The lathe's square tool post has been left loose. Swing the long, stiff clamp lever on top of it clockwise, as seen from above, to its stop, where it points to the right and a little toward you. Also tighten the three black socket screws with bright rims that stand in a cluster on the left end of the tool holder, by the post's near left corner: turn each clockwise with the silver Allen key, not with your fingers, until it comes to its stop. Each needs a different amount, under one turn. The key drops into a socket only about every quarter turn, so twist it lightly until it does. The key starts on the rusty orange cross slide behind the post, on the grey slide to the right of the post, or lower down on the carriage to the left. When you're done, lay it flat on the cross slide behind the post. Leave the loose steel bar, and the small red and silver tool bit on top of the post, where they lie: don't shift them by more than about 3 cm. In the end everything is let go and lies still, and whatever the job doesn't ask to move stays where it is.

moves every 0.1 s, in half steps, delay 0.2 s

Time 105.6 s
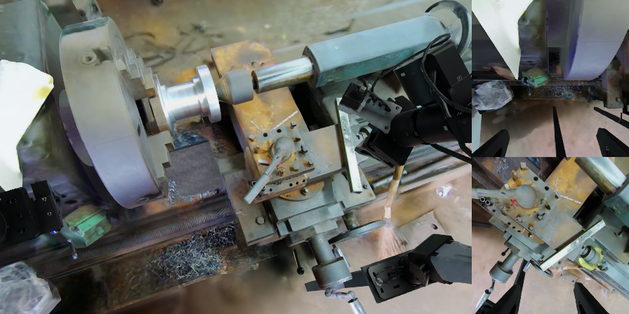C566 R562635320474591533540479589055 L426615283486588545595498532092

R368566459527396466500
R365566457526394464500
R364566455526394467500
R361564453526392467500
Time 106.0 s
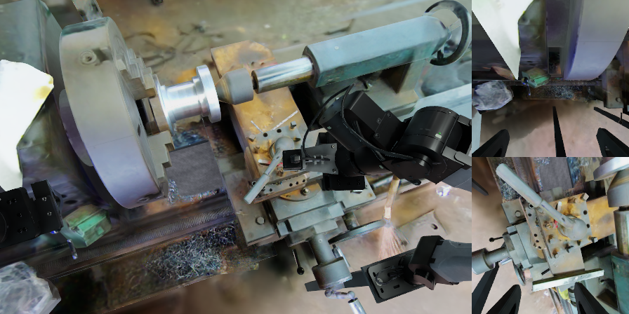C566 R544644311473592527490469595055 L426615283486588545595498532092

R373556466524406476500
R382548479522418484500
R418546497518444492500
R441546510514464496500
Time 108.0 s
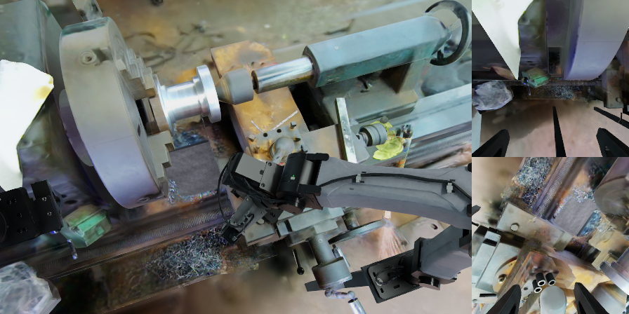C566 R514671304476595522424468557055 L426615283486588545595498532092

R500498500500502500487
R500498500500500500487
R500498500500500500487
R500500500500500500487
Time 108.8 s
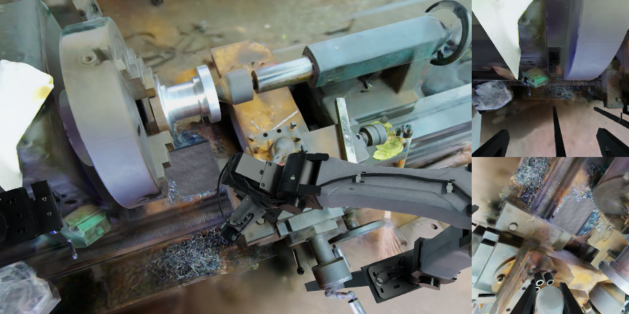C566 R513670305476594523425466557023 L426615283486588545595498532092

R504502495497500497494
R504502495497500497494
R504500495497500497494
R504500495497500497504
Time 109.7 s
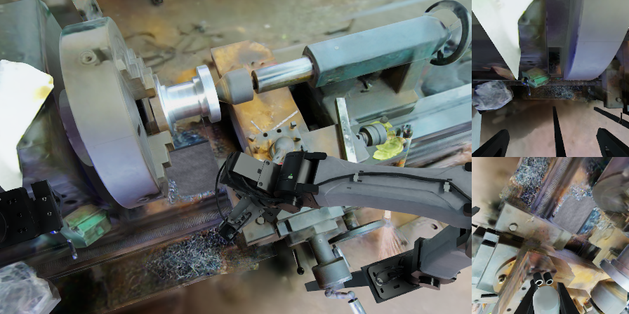C566 R513670305478595523427468560020 L426615283486588545595498532092

R347432669500612585500
R365436685503614585500
R381438699505616582500
R402442712510618580500
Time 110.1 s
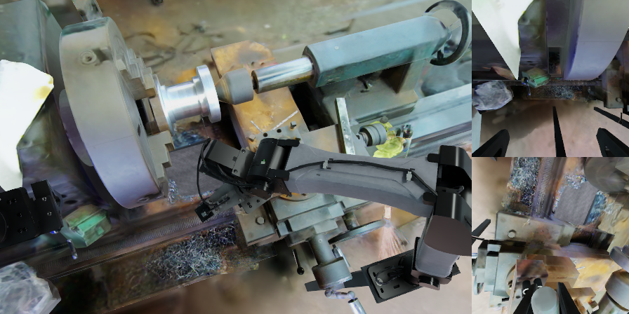C566 R505671312484596523451472582021 L426615283486588545595498532092

R421446724511620576500
R444452730513622570500
R466456739513624567500
R489460743515628561500
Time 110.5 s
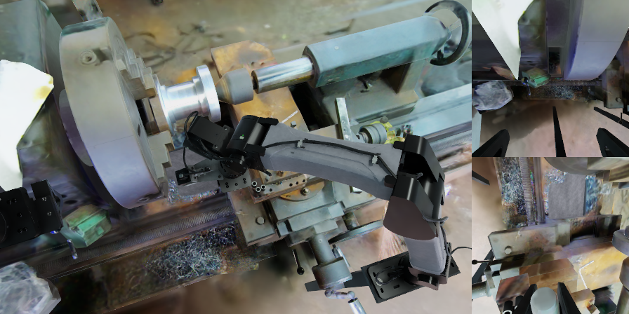C566 R499671321484596521478475594022 L426615283486588545595498532092

R511464746517630557500
R535468746516634551500
R555474747514638547504
R578478741513640543500
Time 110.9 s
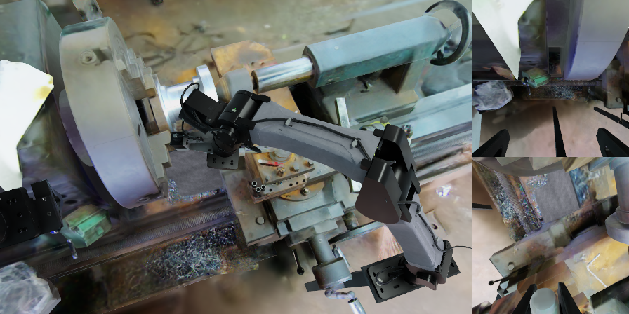C566 R495672335482596519516483597023 L426615283486588545595498532092

R599482736511642536500
R620484727511642530500
R641488722507644525500
R661490708504646520500
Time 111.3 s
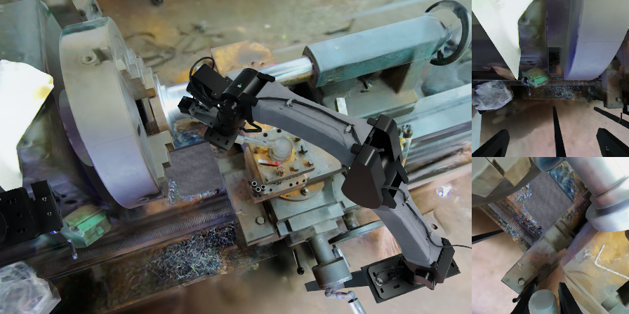C566 R496672347478596518550495587024 L426615283486588545595498532092

R679494696501648514504
R695496681498648509500
R708498663495648503500
R721502643491646498500
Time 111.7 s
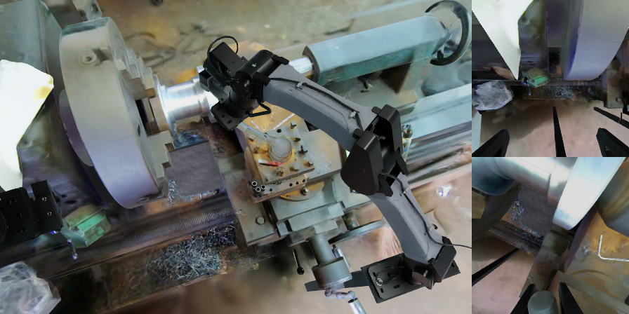C566 R500672357473595517574509567025 L426615283486588545595498532092

R731504622488642492500
R737508596485640490500
R743510575479636487500
R747512549473634485500
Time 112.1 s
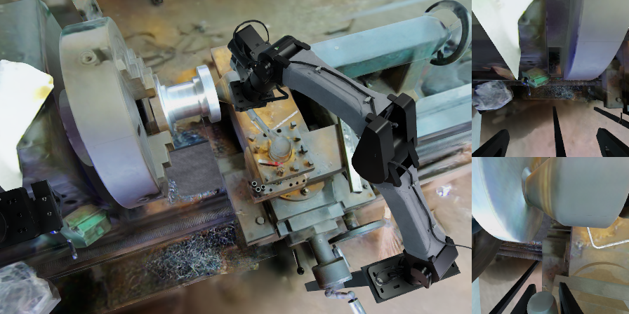C566 R511672369470593519593525528025 L426615283486588545595498532092

R750514524469632481500
R751516499463628478500
R749518476457626476500
R746520450452624476500
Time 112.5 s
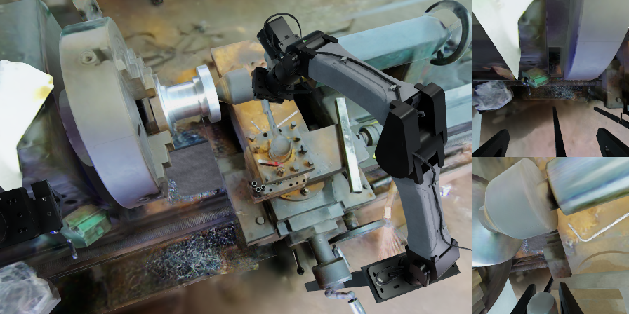C566 R524672375467592523593536491025 L426615283486588545595498532092

R743522429447622475500
R732524408445618478500
R718526393442610481500
R699530379444604488500
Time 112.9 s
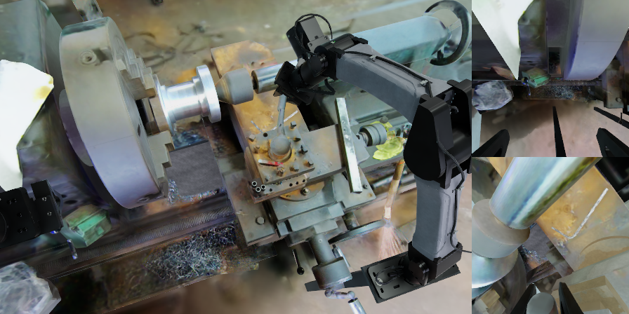C566 R537672375467591526583541462025 L426615283486588545595498532092

R683532367446598495500
R665534357446592504500
R647538350447586509500
R626540344447580515500
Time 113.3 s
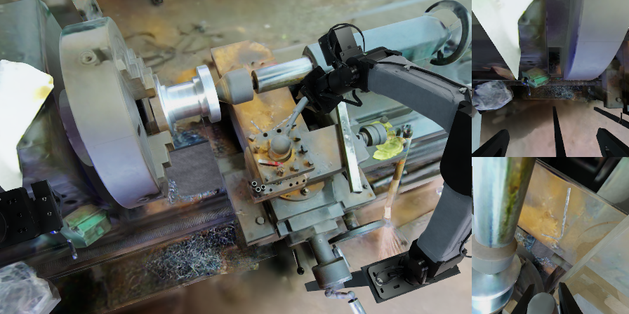C566 R553672370466588533557547433024 L426615283486588545595498532092

R609542343449574519500
R593544339448568523504
R577546339448564526500
R562546339448558532500
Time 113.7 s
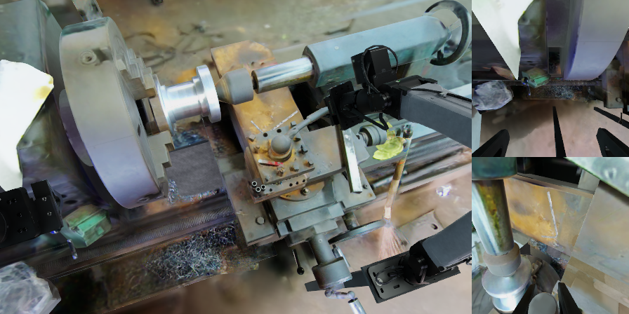C566 R563671360461582541530554421023 L426615283486588545595498532092

R552548338448556535500
R539552337447550536500
R527556338444544536500
R518560340443534535504
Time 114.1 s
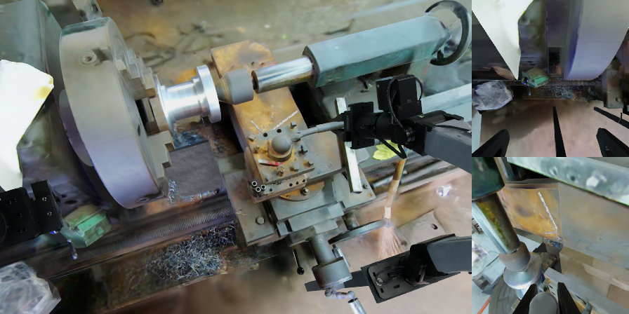C566 R568670351457576549508557419022 L426615283486588545595498532092

R509564341441528534500
R501566347445516529500
R496570350448506523500
R495572357452498519500
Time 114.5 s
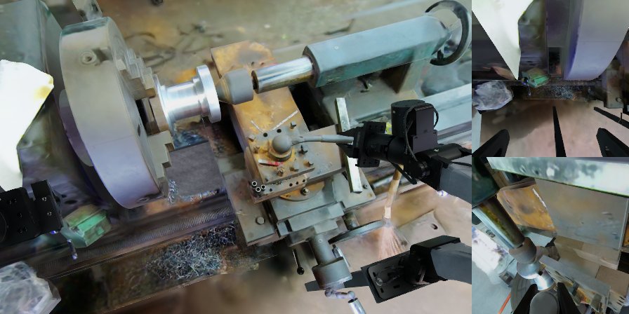C566 R569669341453569555490558419021 L426615283486588545595498532092

R491572359453492514500
R488572362454486510500
R488570365454482507500
R487568369455480506500
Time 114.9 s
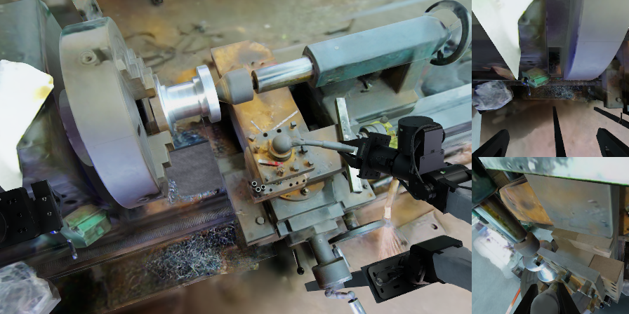C566 R569668335450564558481558421021 L426615283486588545595498532092

R487566369456476501500
R489564370457474500500
R500500500500500500500
R500500500
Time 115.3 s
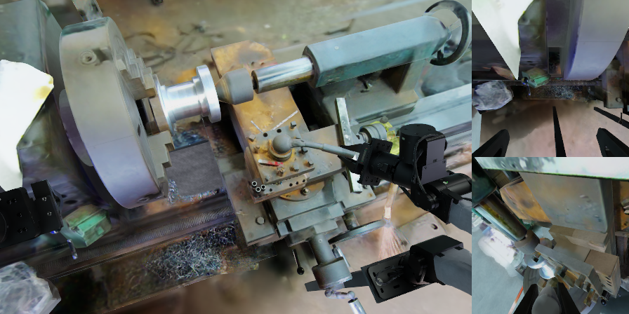C566 R569668333449562560478557421021 L426615283486588545595498532092

R497506503
R497506503
R496506502
R496506502500498500514
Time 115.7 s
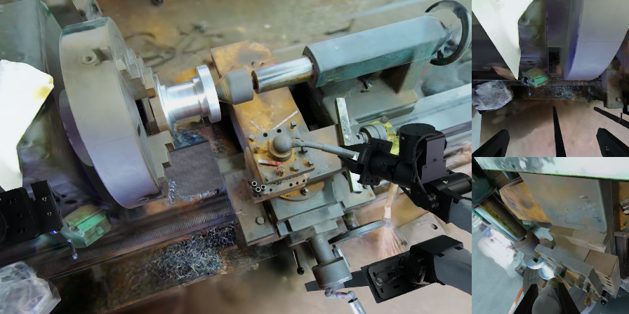C566 R569668333450563559478557421021 L426615283486588545595498532092

R496506502500498500507
R496502502
R497492503506498502500
R497492500
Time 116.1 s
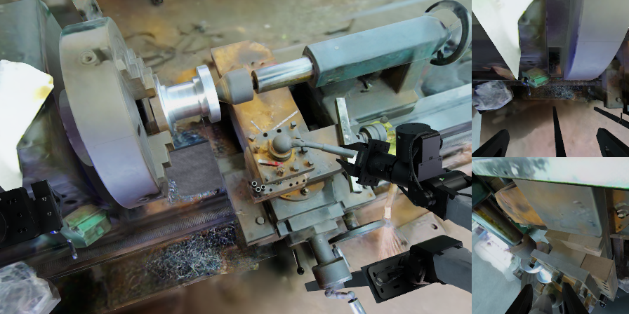C566 R569671333451565557478554419030 L426615283486588545595498532092

R496494499
R496494499
R502486491
R509478484
R514474475
R518476473
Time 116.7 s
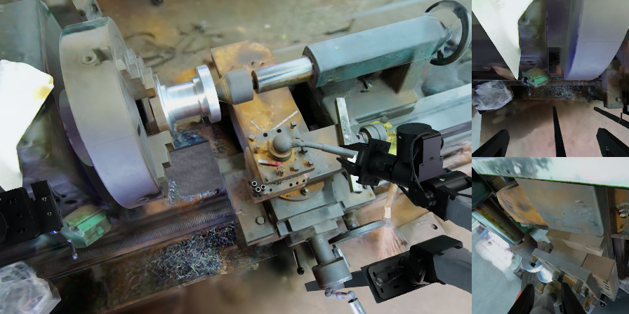C566 R569670332450564558478555420028 L426615283486588545595498532092

R520480475
R518478476
R514470481
R513462482
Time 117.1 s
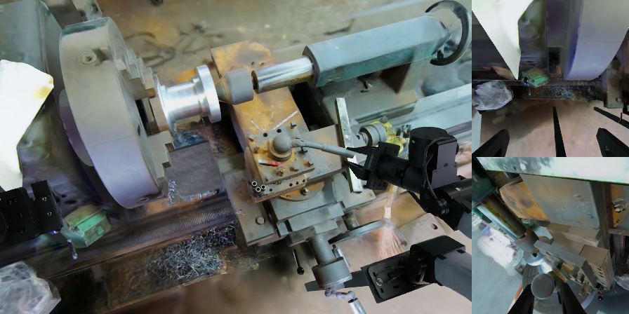C566 R572665329449563559478557421028 L426615283486588545595498532092

R508452491500494494500
R506444502506488490500
R500438518522470474500
R495442530534456461500
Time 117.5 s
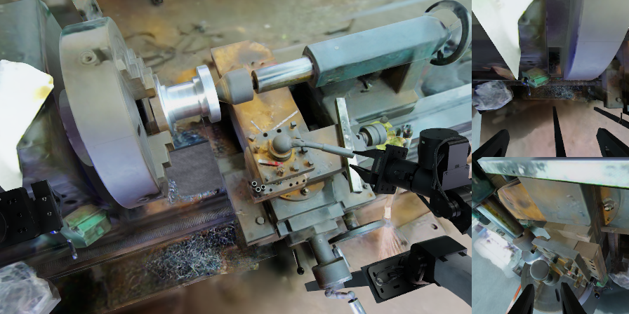C566 R574662325449565557480555419028 L426615283486588545595498532092

R490448542545438446500
R486456549551428436500
R484456558558416428500
R483456562564408423500
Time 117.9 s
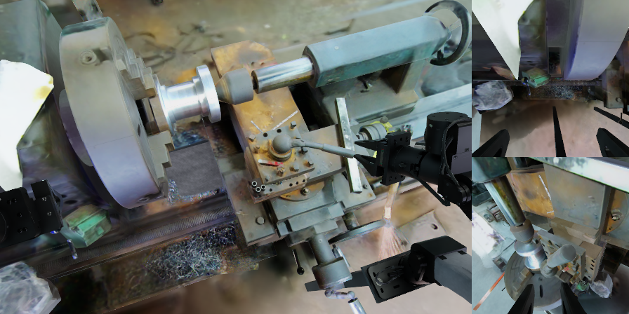C566 R573655330449568554515568428028 L426615283486588545595498532092

R479456569570398420500
R476462572572390417500
R474472575574386416500
R473478577575384414500
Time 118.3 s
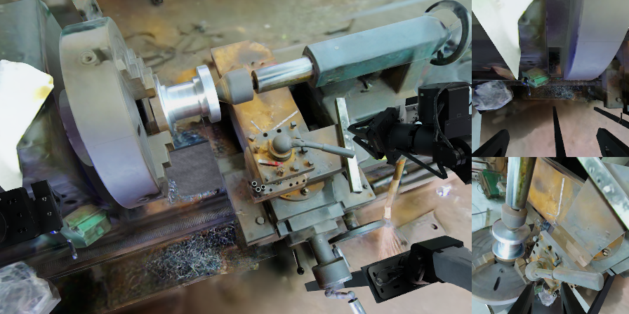C566 R571652338450571549560570460028 L426615283486588545595498532092

R471484578575380417500
R473488580575380417500
R473496583574378419500
R471502581573378420500
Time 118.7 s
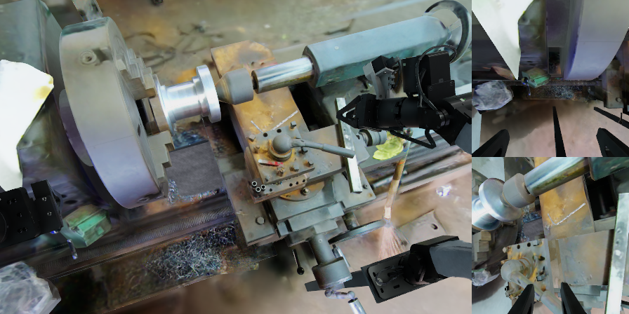C566 R566650349450575543587544524028 L426615283486588545595498532092

R470512583573376423500
R469518581572374424500
R468526579569374427500
R467530577568372429500
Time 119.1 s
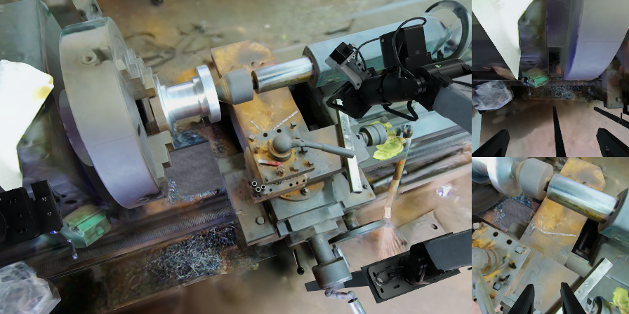C566 R561652360452579538562499579028 L426615283486588545595498532092

R471532570559382435500
R473532561554392441500
R480528547542414452500
R484522536534432461500
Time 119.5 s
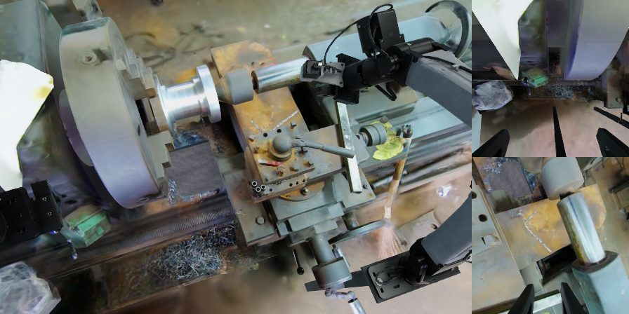C566 R556657371455583534501463593028 L426615283486588545595498532092

R490514523522456474500
R493508517513476482500
R495506512506488490500
R497506513504496493500
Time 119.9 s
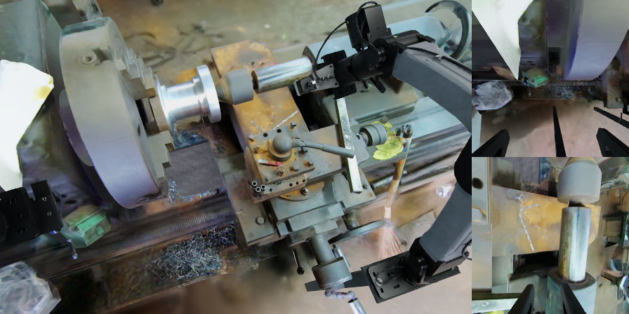C566 R554660375457584532464451580028 L426615283486588545595498532092

R495508512501498493500
R495508512501500493500
R496508510
R499506504
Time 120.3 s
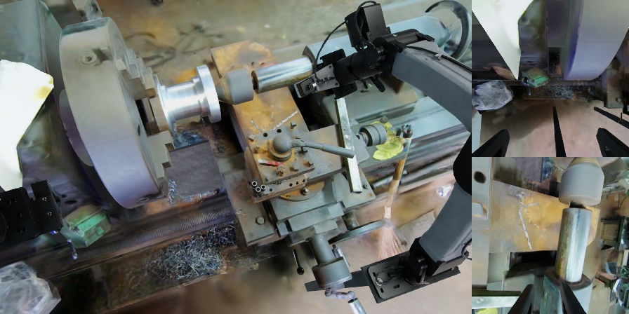C566 R554660376458585532460451578028 L426615283486588545595498532092

hold
hold
hold
hold
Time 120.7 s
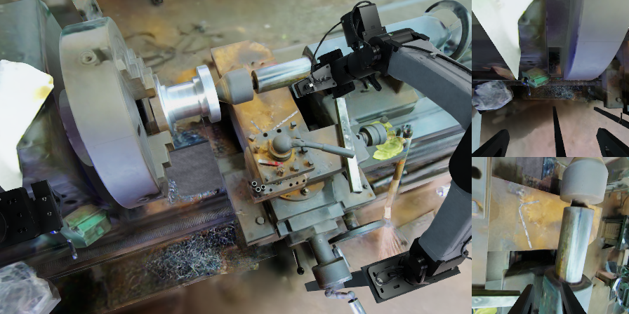C566 R554661377460586532460452578028 L426615283486588545595498532092

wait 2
R497526503497500500500
R496554507494502500500
R491594513491502498500
R489622519490502496500
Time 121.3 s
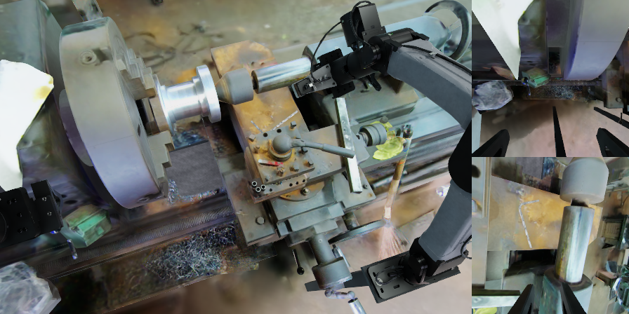C566 R554663377460586531459453579028 L426615283486588545595498532092

R489624519491502498500
R491614516493504496500
R491588516496504499500
R491570516498504499500
